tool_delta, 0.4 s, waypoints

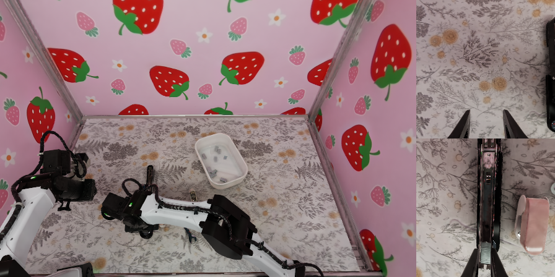R -220 828 310, -13 96 24, 99 11 11, 15. L -406 743 387, -1 91 41, 100 0 2, 39. Camera 885, 0 77 64, 100 0 0

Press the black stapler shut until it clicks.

R507497478500500500501 L500500500500500500501
